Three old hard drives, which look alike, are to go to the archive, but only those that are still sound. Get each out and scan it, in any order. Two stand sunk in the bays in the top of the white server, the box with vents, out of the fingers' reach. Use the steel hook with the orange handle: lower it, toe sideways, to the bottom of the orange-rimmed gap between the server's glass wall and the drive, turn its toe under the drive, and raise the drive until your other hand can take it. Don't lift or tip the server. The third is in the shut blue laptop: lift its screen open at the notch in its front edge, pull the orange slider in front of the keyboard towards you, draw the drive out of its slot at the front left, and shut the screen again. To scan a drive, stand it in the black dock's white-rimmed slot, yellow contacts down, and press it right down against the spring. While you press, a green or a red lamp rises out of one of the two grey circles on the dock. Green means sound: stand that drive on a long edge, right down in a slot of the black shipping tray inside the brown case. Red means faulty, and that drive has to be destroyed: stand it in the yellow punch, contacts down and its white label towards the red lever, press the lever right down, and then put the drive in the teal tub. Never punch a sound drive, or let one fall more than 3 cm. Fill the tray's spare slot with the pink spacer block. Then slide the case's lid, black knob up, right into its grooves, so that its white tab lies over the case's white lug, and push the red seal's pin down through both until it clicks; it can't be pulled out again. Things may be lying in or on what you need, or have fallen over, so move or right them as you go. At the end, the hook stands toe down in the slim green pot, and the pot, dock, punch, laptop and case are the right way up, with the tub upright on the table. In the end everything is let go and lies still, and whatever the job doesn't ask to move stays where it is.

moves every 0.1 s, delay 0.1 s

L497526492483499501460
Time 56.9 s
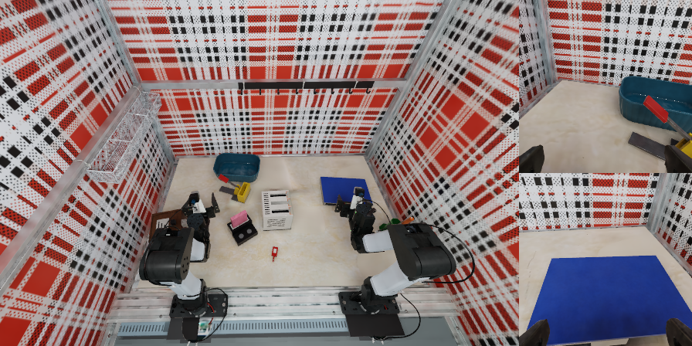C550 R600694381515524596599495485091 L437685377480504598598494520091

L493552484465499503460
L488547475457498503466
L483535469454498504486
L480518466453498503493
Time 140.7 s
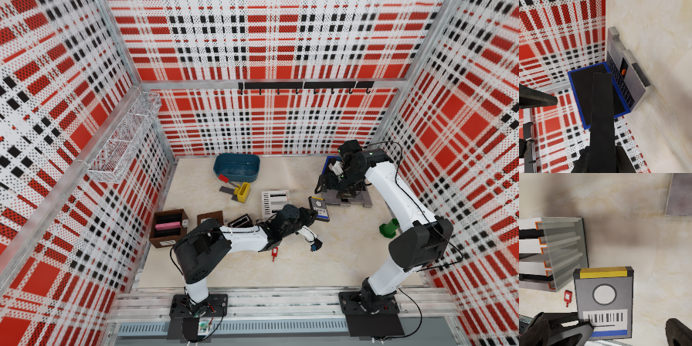C550 R564668366467593517594534500090 L554681351581529551466594500015

hold
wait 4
L488503495492500502490
L477505489485499504490
L458496483477497503490
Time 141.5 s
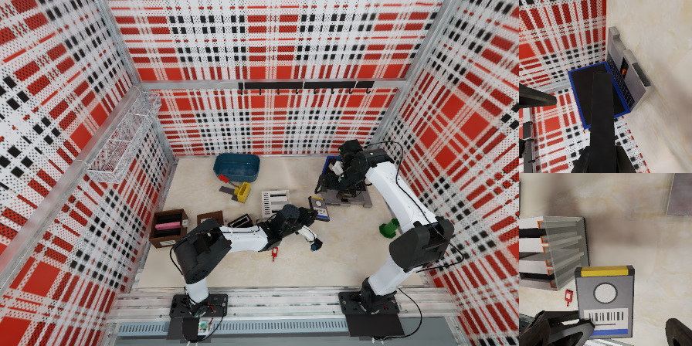C550 R563667365466592517594534501090 L553681351581530551467594498015

L444485477472495501490
L433476474467493497490
L427477471462492494490
L424486470457491492490
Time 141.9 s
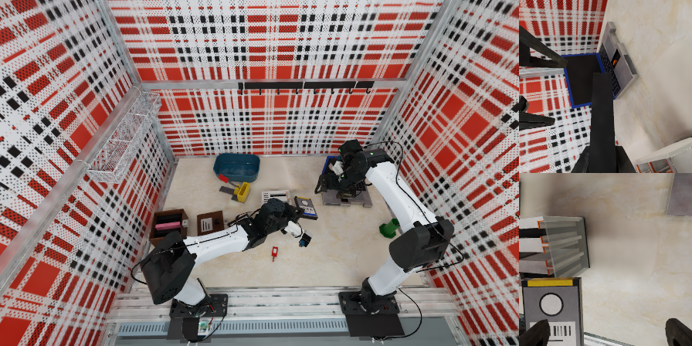C550 R563667365466592517594534501090 L536670348579536550473593476015

L424494469453490490490
L428504471451490487490
L433509473450490484490
L439518477451491481490
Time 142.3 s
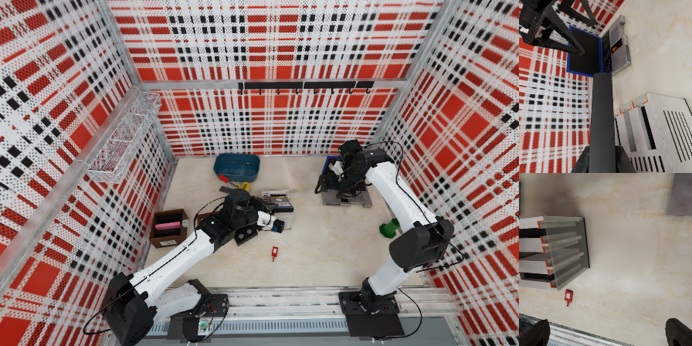C550 R563667365466592517594534501090 L514659346578538551493585447015

L446521481452491478490
L451528488456491475490
L455530493459490473490
L459536500464490472490
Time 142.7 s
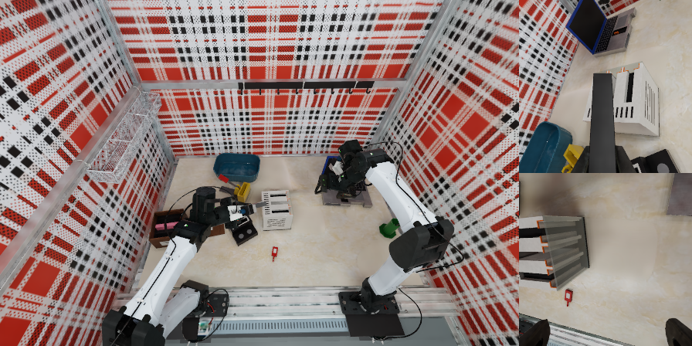C550 R563667365466593517594534501090 L491661348575540552524557421015

L463538505468491472490
L473539509474494475490
L481536511481496479490
L493527501490499484490
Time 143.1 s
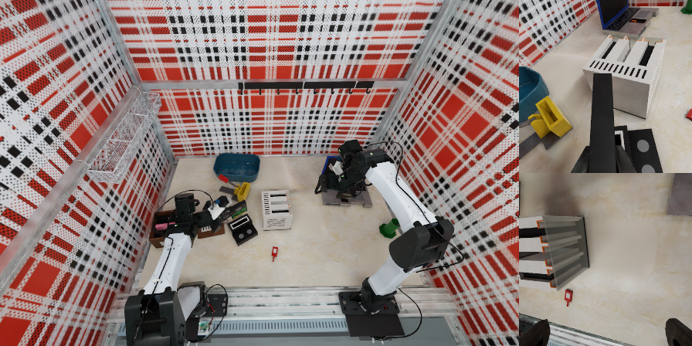C550 R563667365466593517594534501090 L473677354574539555553517417015

L500522493495501488490
L505515489497503491490
L507511490497505493490
L506505492497505494490
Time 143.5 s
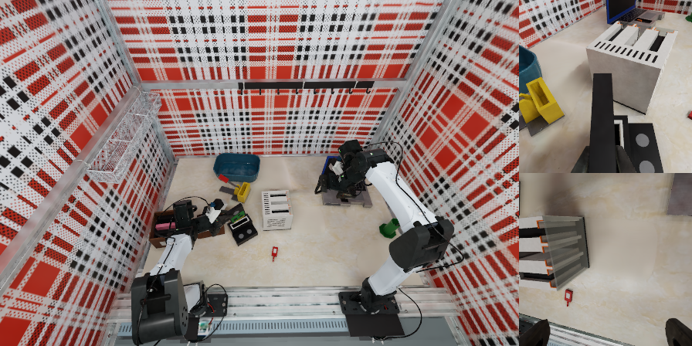C550 R563667365466593517594534501090 L471686354575537556557507418015

L506503492497504495490
L505502491497504495490
L506503490497504495490
L506503489496504496490
